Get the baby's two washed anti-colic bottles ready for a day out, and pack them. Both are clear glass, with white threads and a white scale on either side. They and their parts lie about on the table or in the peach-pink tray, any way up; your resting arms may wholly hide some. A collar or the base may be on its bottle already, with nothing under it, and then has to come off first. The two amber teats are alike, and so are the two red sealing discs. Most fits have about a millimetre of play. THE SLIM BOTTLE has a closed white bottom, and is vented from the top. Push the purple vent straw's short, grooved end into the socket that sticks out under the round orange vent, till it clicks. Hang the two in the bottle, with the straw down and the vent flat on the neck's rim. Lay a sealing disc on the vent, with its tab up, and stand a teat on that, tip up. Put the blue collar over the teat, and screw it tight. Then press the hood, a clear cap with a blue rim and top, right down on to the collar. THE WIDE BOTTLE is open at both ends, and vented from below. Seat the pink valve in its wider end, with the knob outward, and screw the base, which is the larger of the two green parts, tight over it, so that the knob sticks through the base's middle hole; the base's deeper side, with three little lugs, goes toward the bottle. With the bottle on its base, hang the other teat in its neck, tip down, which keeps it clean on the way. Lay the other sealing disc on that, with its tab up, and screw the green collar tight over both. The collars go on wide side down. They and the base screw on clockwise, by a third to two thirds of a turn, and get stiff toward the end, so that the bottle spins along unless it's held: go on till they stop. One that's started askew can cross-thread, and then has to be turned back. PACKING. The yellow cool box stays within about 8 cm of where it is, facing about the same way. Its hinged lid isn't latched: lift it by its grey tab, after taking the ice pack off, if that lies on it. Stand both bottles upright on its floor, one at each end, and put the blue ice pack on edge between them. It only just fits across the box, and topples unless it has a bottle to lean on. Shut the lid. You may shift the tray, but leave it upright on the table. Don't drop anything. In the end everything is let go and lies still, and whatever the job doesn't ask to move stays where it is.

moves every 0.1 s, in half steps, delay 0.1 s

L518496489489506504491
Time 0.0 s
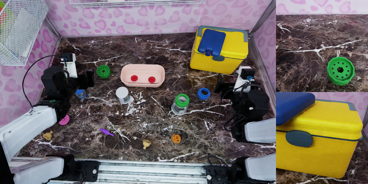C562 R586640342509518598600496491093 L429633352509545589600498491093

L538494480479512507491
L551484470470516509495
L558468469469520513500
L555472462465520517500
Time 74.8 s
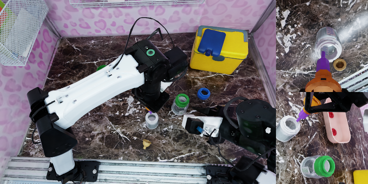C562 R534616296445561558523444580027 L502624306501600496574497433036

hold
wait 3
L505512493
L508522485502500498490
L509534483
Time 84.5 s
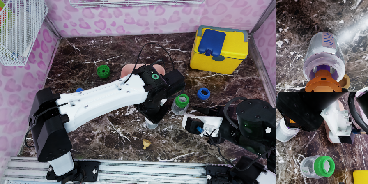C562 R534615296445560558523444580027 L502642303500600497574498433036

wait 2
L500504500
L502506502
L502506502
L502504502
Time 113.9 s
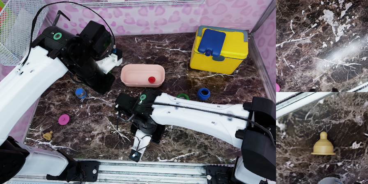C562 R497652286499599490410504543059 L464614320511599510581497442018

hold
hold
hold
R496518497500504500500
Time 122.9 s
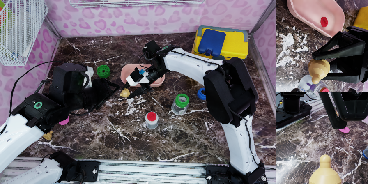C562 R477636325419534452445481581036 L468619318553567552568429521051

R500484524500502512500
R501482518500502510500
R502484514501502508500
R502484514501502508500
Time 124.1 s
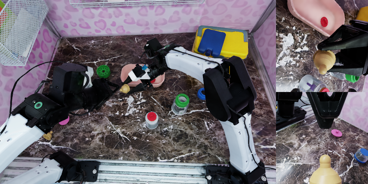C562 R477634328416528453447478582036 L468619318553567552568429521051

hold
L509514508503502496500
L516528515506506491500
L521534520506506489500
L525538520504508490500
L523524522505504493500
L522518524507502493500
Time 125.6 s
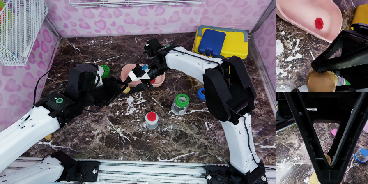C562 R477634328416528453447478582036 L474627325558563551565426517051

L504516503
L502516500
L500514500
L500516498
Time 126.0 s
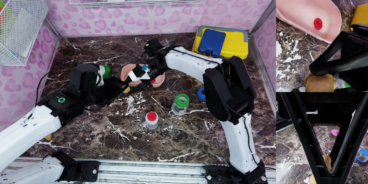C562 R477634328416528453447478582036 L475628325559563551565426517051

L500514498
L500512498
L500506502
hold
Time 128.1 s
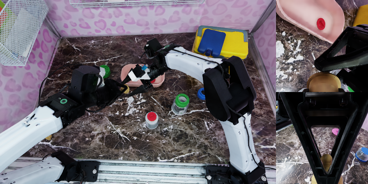C562 R477634328416529453447479582051 L475630325558563552565426518030

L502496500
hold
L502496500
L502496500
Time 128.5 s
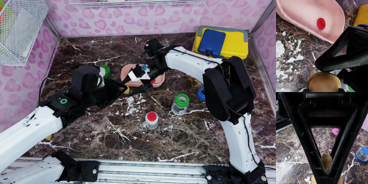C562 R477634328416529453447479582051 L475630325558563552565426518030

L502496500
L502496500
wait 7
R523492510
R545486520
R571484513505500493500 L512502490494506509500
R585486500508500485500 L524506479489510518500
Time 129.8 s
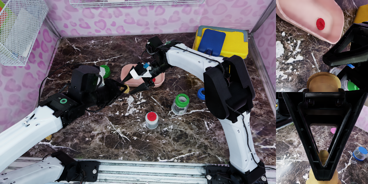C562 R480633331416530454447476582051 L475630325558563551565426518030

R589494464512498474500 L533510471483516528500
R585490441521496469500 L530518466480516535500
R562478445518494477500 L508524475483508530500
R555470446526494476500 L504528472482508534500
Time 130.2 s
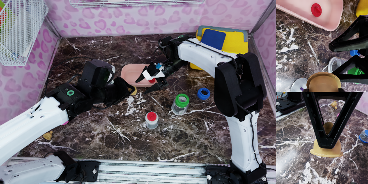C562 R493634329420541457445479581051 L483627322557571541573433514030

R560482445527496470500 L505532468480508537500
R555494448521498473500 L506526477484508534500
R559490451527498472500 L509526471482510536500
R563492451529498468500 L505528466481510540500
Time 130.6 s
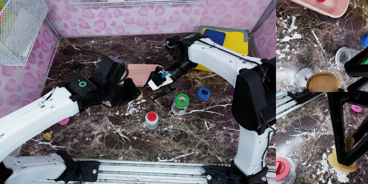C562 R500632321427555460441478577051 L488629319549581531582445513030

R554496456525498474500 L502524474484508534500
R558492457529498472500 L503526468484510536500
R563496451529498468500 L501526466481512542500
R555500458523500473500 L498524473484508536500
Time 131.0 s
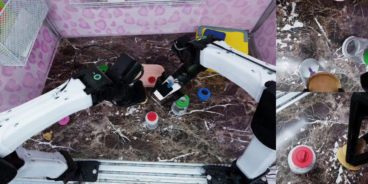C562 R508631315436569467437477574051 L493629315540589522590457511030

R558496455527500472500 L501524468482510538500
R563498449527498468500 L496526461479512543500
R552502454523498471500 L495522471484510538500
R556496452525500470500 L495524467484512538500
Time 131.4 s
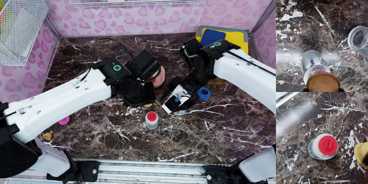C562 R517630308447581476432477570051 L499630313529595512595470507030

R565502448526502466500 L488526464481512542500
R559506451519502471500 L488520472486508536500
R565500452521504469500 L488522474486508534500
R571502449522504465500 L480520471486508534500
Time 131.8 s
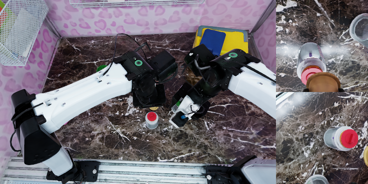C562 R524629301459590486428477566051 L504631310519598504598481502030

R560508453517504470500 L479516480489506531500
R563504451519504471500 L479516482492504527500
R562506457519506471500 L472516483492502525500
R560508455517504470500 L474514486495502521500
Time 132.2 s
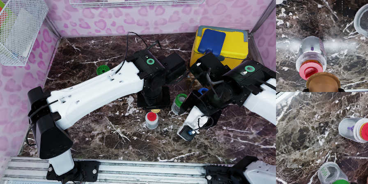C562 R531629295471596496425479563051 L506632308512599499599488499029

R548504467514506478500 L475516490495502519500
R543506474511506480500 L475516492497500518500
R540508476509506481500 L477514494497500516500
R539508474509504483500 L477514494497500516500
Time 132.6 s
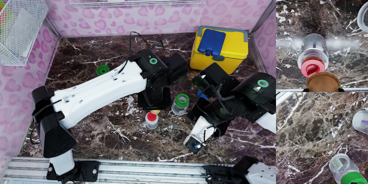C562 R537628290481598504423483561051 L505632307509600498600491498029

R536504475508504485500 L479514495498500514500
R532504479508504487500 L481512495498500512500
R527506482506504489500 L486508498499500508500
R527508484506506489500 L490506498499500506500
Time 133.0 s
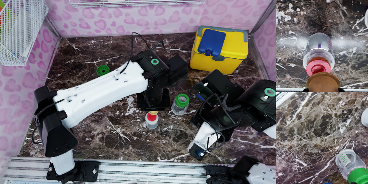C562 R540628287486599508422485560051 L504633306505600497600495498029

R527506482506506489500 L494504499
R525506482508504491500 L496504497
R523504485505504493500
R518506489503504494500
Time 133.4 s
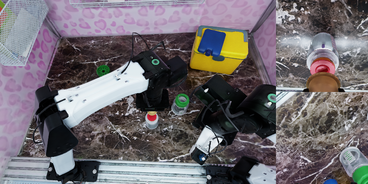C562 R542628286490599510421486560051 L503633306502600497600497498029

R515506492
R511506494
R511506494
R509506493
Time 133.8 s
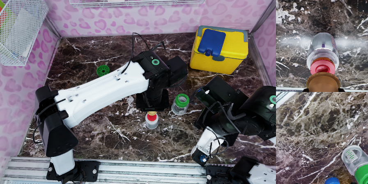C562 R543628285492599511422487561051 L503633306502600497600498497029

R509504493
R505502495
hold
hold
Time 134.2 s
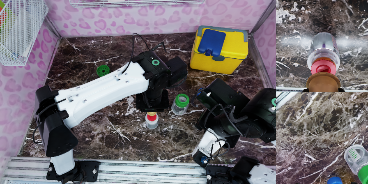C562 R544629285493599512422487561051 L503634306502600497600498497029

hold
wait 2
L503504496
L503508492
L504512490
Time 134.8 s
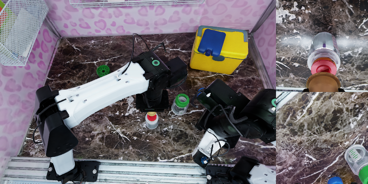C562 R544629285493599512422487561051 L502634306501600496600499497029

L505508493
L505504495503498494500
L505502495505496495500
L507496497505496493500
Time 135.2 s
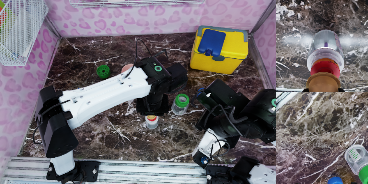C562 R544629285493599512422487561051 L502638304499600495600500496029

L506486499505496493500
L507480505506496491500
L503478505505496493500
L503480505505496493500
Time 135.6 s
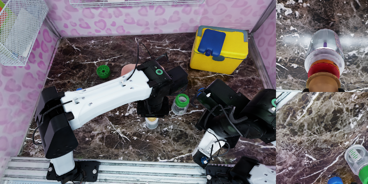C562 R544629285493599512422487561051 L503640303500600495600500496029

L501480504505496493500
L501482504503498494500
L502490502
hold
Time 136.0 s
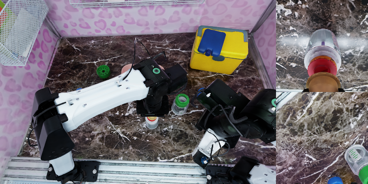C562 R544629285493599512422487561051 L503637303503600497600497497029

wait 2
L500506502
L500512502
L500514502
L500518500
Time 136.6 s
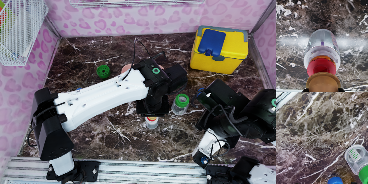C562 R544629285493599512422487561051 L503637303503600497600497497029

L498522500
L498522498
L498522498
L500520500
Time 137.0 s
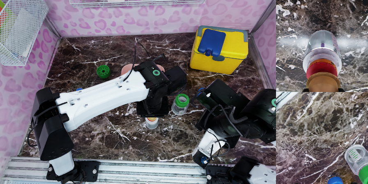C562 R544629285493599512422487561051 L503639303503600497600497497029

L500518500
L500518500
L500520498
L500518498
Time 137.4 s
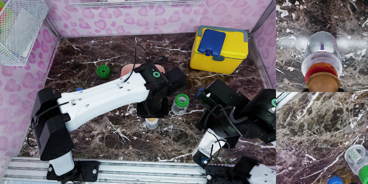C562 R544629285493599512422487561051 L503641303503600497600497497029

L498516500
L498514500
L498514498
L496514497
L496514497
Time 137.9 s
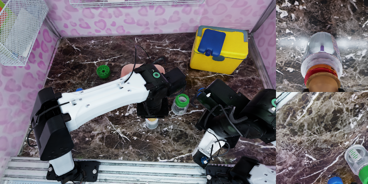C562 R544629285493599512422487561051 L503641303503600498600497497029

L500500500500500500500
L500500500
hold
hold
L500500500500500500516
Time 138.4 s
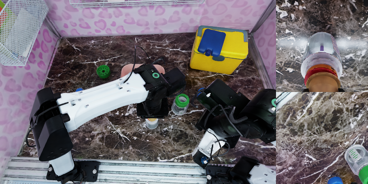C562 R544629285493599512422487561051 L503641303504600498600496497029

L500500500500500500516
L500500500500500500510
hold
hold
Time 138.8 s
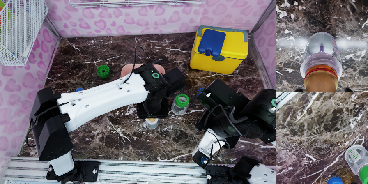C562 R544629285493599512422487561051 L503642303504600498600496497044

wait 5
R498498522498512498531 L496472501
R499496544499524494531 L494442501
R498492564499534492516 L477420504503496496500
R498486577503540492500 L460410508505494495500
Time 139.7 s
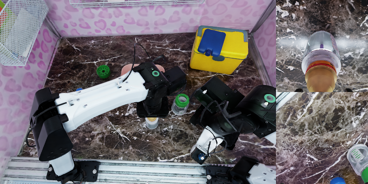C562 R544630287496600509425492565081 L503638303505600498600495497044

R500484565505534495500 L451428504505494497500
R504488565505534493500 L436440508507492493500
R507492568506538491500 L425454512509492491500
R510492564506536491500 L425468512509492491500
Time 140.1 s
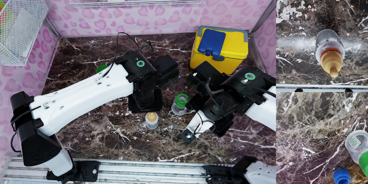C562 R543630297502600507436496577082 L496628304508600501600492502044

R512496575504540488500 L428482519512492490500
R517500584504544486500 L432498519514494488500
R515498567504536488500 L453504517511498492500
R522506566504536488500 L469502517512500490500
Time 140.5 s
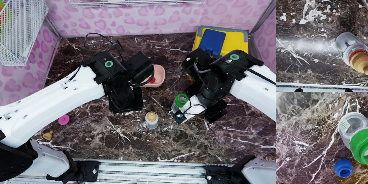C562 R544632307509599505451500587082 L482626305510599504599489508044

R525506571504540488500 L485502520512500490500
R522504564506534489500 L487506516509500491500
R525512569504536486500 L494500513507502493500
R531516570504538486500 L502494511507502493500
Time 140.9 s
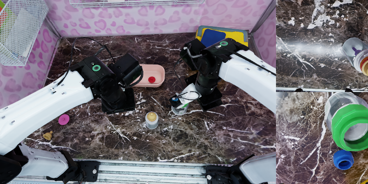C562 R547634317514599502466503594082 L478628306513599507599487509044

R528510565504534488500 L505492509505502495500
R536520565502536486500 L503494507505502497500
R538526563502536486500 L501494506
R535522556504532488500 L501492506505502497500
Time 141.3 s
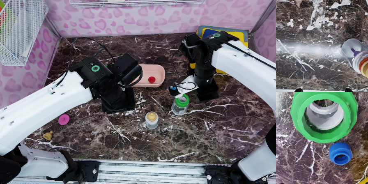C562 R550639326520598499482505598082 L478628306513599508599486509044

R538532551504530488500 L501494506
R535532544506524489500 L501494504
R531532544506522491500 L499498504
R525522536506516491500
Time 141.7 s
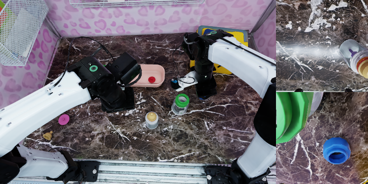C562 R555645332524597495496507600082 L479627307515598510598484508044

R521518532505514493500
R520514528505510495500
R520516526505510495500
R521516522505510495500
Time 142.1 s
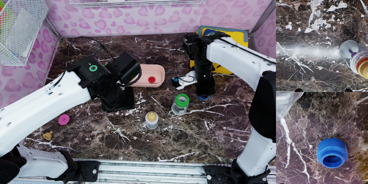C562 R557649335525597494501506600082 L479627307515598510598484507044

R519514519503508494500
R518516513503506494500
R519520507501506494500
R519522505501506494500
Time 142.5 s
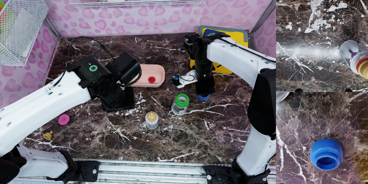C562 R558651337525597495503504600082 L479627307515598510598484507044

R518518503499506494500
R517514505499504494500
R515510505499504494500
R516508503499504494500
